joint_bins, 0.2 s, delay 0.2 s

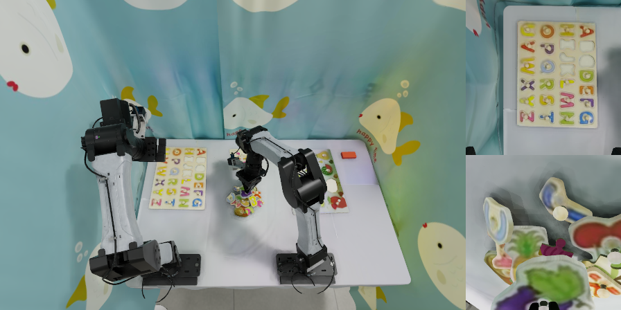R joints 27 119 89 -77 -17 -16, 259 -39 63, -39 13 -91, 58 -73 -35, 8. L joints 12 77 98 -84 5 12, 277 274 311, 45 1 -89, -1 -100 -2, 95. Camera -115 18 930, 52 0 -85, -1 -100 0

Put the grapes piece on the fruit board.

128 128 127 129 128 128 0 128 128 128 128 128 128 255
